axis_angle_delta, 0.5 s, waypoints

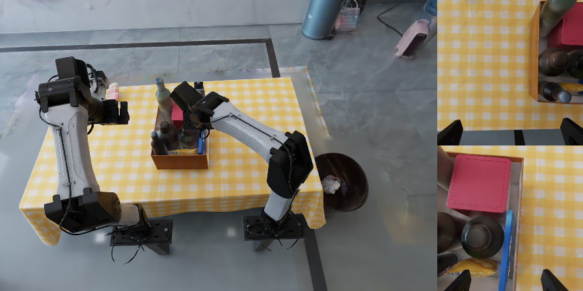R 321 10 218, 56 6 -82, 4 -100 -4, 66. L 272 276 309, 45 1 -89, 2 -100 0, 95. Camera -198 -39 893, 52 -1 -85, -4 -100 -1

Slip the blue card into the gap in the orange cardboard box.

right position: -0.5 0.0 0.2; rotation: 0.46 -0.64 0.61 0.9; gripper: 6.6
left position: 0.0 0.0 0.0; gripper: 9.5
